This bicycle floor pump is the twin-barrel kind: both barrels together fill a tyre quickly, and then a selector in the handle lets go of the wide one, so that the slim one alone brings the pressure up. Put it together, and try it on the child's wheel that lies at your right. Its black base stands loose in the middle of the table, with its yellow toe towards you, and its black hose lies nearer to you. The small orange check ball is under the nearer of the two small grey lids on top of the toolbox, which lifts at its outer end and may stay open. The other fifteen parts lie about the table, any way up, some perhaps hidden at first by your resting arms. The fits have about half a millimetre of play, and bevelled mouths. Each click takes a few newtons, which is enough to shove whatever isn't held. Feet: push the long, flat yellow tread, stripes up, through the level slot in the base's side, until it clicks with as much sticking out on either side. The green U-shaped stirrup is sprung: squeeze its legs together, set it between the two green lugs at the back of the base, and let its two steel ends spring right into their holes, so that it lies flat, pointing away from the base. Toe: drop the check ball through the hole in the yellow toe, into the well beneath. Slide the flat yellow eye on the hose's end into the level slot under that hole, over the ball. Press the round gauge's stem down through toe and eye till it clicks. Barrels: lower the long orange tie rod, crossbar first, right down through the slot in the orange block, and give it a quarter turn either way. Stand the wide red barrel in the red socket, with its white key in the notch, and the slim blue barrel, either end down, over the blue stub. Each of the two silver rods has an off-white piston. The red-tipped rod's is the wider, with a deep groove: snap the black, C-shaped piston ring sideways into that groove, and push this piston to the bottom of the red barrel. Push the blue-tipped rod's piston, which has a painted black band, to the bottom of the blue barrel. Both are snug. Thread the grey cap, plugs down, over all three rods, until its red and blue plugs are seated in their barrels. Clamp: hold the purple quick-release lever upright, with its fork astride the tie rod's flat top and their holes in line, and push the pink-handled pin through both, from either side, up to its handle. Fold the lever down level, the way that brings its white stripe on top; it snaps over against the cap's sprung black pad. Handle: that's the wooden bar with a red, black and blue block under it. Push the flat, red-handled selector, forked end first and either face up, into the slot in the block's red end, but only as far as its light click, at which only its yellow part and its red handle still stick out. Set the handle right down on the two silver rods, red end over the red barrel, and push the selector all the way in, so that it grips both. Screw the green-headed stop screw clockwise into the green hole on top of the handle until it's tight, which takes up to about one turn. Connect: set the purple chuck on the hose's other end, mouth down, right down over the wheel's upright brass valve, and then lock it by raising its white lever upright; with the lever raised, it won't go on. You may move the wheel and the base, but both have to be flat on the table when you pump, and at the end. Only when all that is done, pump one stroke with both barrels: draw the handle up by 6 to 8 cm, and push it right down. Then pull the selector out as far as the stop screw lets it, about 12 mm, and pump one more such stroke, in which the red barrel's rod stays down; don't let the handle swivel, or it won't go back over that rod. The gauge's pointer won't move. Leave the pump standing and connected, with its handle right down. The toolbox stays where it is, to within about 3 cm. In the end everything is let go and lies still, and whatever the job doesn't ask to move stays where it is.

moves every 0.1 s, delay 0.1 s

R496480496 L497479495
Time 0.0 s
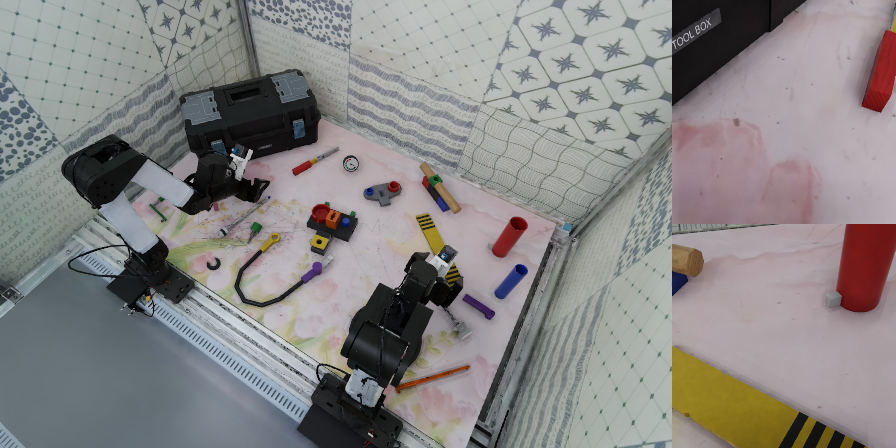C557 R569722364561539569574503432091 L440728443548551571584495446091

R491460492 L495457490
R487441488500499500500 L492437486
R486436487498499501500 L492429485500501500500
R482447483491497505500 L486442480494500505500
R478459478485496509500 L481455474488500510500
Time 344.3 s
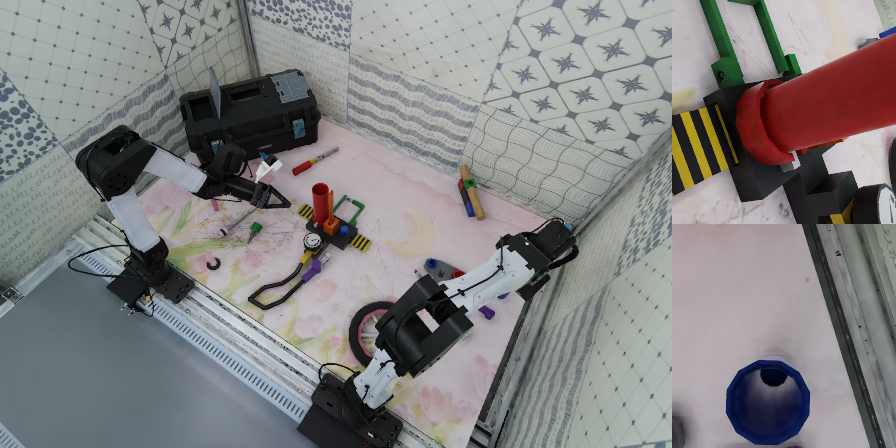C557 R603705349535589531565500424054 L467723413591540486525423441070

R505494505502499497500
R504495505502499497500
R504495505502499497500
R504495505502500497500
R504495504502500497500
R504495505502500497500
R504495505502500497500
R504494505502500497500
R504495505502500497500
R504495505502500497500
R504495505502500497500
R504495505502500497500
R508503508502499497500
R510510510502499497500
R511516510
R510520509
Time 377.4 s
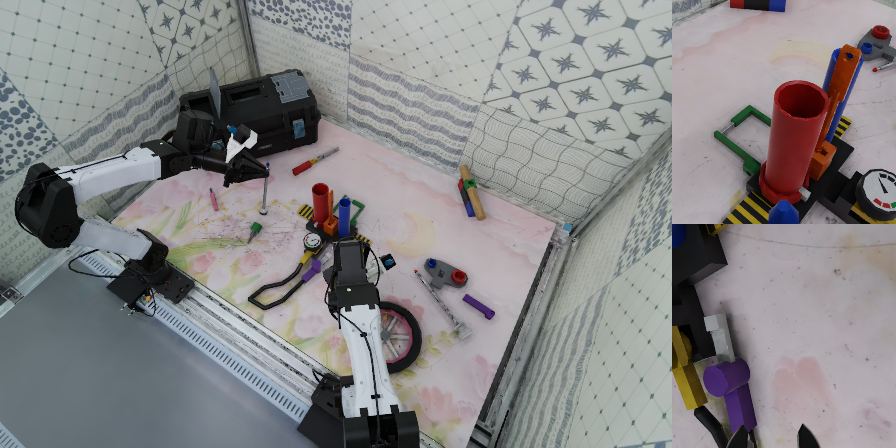C557 R508713350493584553541551424035 L459689413594533499502491400008

R531497476486516514490 L506468497510507482493
R530498477486515514490 L504469500508505487493
R529500476486515514490 L502478500506504492493
R528500476487515514490 L500484499504503494493
R527500477487514515490 L500487500503502495493
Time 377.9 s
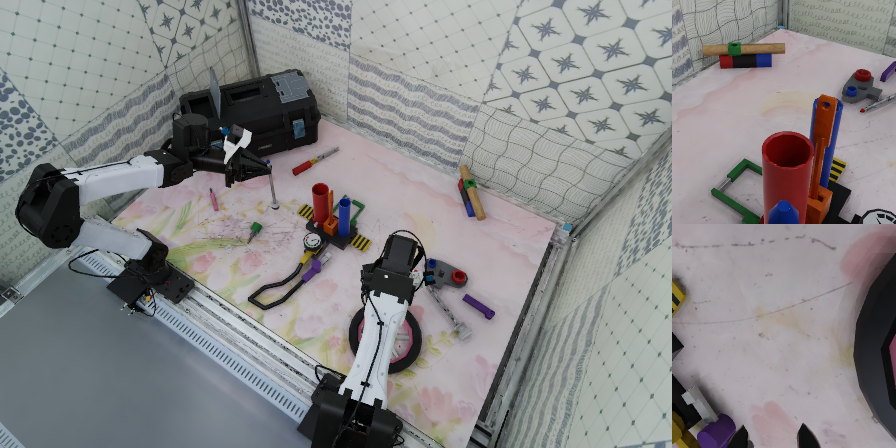C557 R526711345492590544509544411035 L461684412597522496497498400008

R526500478488515515490 L499487500502502496493
R525501479489515516490 L499488500502502496493
R523501479491516516490 L499489499502502496493
R523501480492516516490 L499489500502502496493
R522501481493517516490 L499489500502502496493
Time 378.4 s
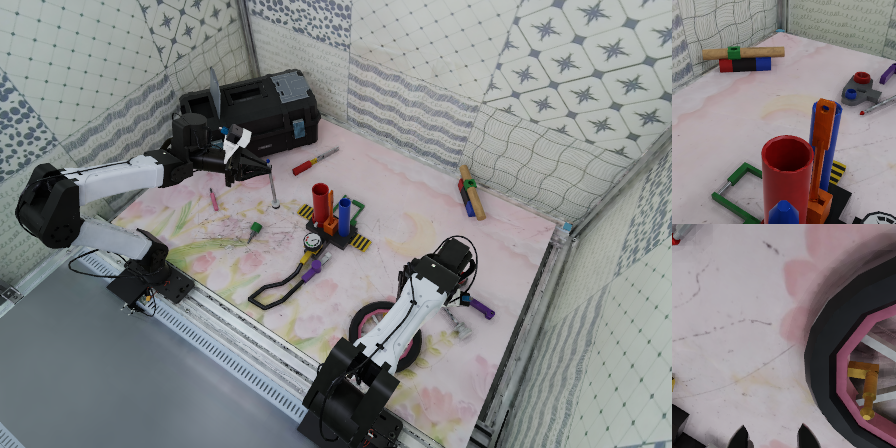C557 R542712340488592536478533408035 L461683412598521496496498400008

R522501482493517516490 L499489500501502497493
R521501483494518517490 L499490500501502497493
R520502484495519517490 L499490500501502497493
R519502485496520517490 L499490500501502497493
R518503485496521518490 L499490500501502497493
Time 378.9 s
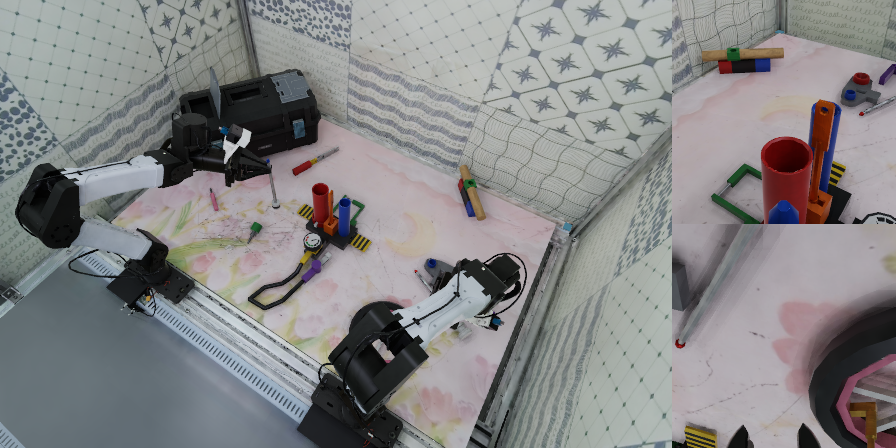C557 R558713336484592536451524416035 L461683412598521496496498400008

R518503486497522518490 L499490500501501497493
R518503487497522519490 L499490500502501497493
R514502488497521518490 L500491500502501497493
R511501490498519517490 L500491500502501497493
R505500491498516516490 L500491501502501497493
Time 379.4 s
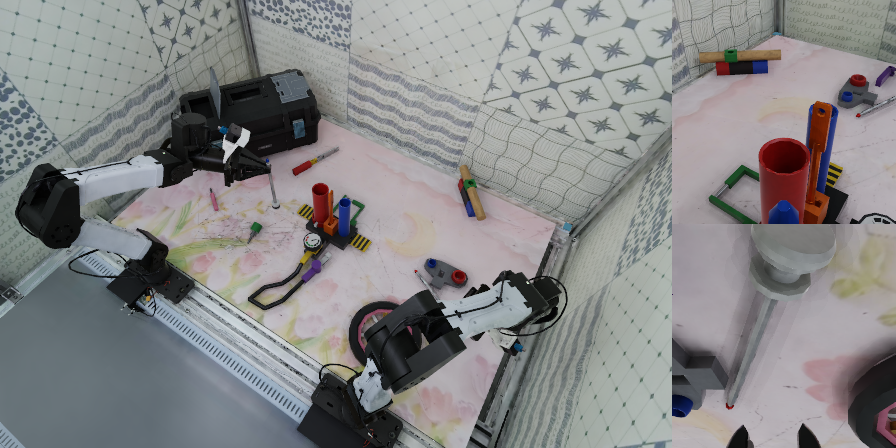C557 R572716332481590540427514433035 L461683412598520495495498400008

R497498493498511513490 L500492501
R494498494498509513490 L500493501
R493498495498509512490 L500493501
R494498494498509512490 L500493501
R494499494498508511490 L500494501
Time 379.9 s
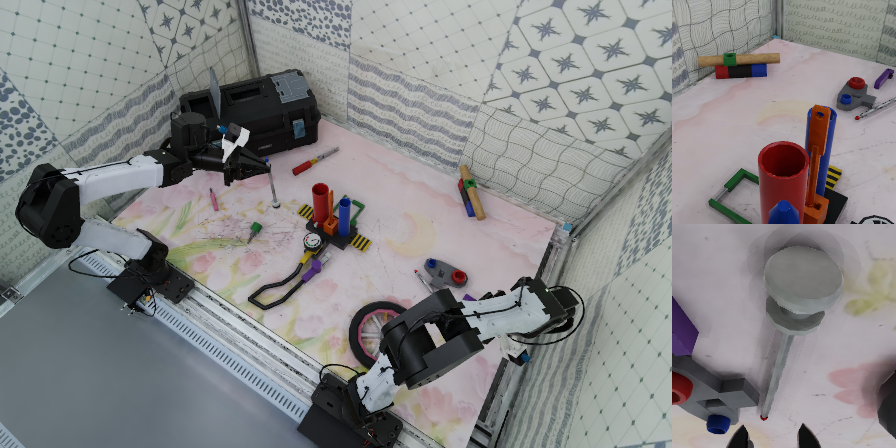C557 R577717331480588542419509442035 L460682412598519494495498400008

R493498494498508511490 L500494501
R493498494498507511490 L500494501
R493498494498507511490 L500494501
R491498495498506511490 L500494501
R487498496499504510490 L501494501
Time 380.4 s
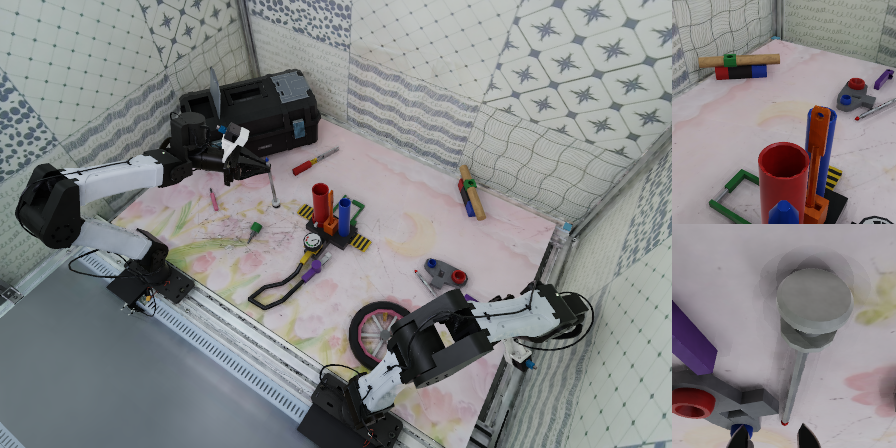C557 R580718330480588543415506448035 L460682412598519494495499400008

R485497496499503509490 L501495501
R484497496499502509490 L501496500
R484497496498502508490 L500497500
R484497497498502508490 L500497500
R484497496498502508490 L500497500
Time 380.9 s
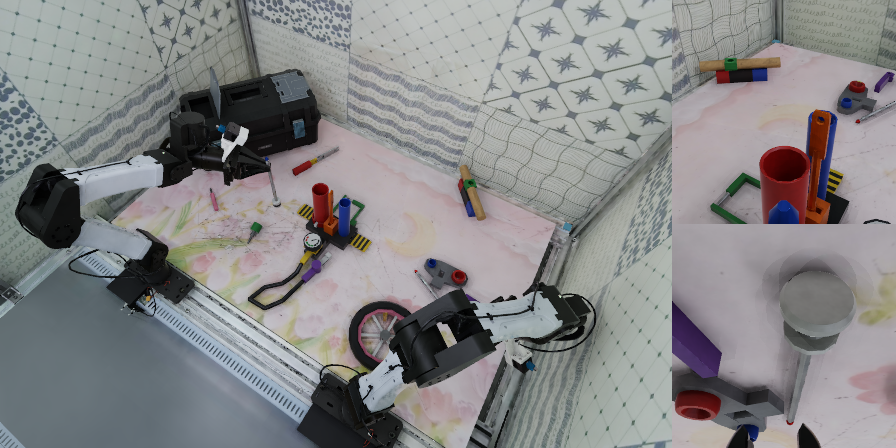C557 R581718330479587544414505449035 L460681412598518494494499400008

R484497496498501508490 L500497500
R484497497498501508490 L500497501
R484497496499501508490 L500497501
R484497496499501508490 L500497501
R484497497498501508490 L501497500
R484497497498501508490 L501497500
R484497496498501508490 L501497500
R485497496498501508490 L501497500
R485497496498501508490 L501497500
R485497497498501507490 L501497500
R484498497498501508490 L500498501
R484498496498501508490
R484498496498501508490
